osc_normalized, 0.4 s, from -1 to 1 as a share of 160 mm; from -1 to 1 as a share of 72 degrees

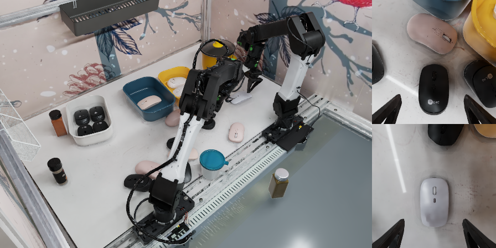R 238 -324 77, 4 25 -97, 98 -18 0, 82. L 228 -81 71, 41 25 -88, 49 -87 -2, 86. Camera -421 578 859, 55 -48 -68, -66 -75 -1

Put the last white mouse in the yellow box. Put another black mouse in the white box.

[0.028, -0.007, -0.299, -0.001, -0.012, 0.006, -0.74, 0.003, -0.001, -0.292, -0.008, -0.002, -0.008, -0.81]
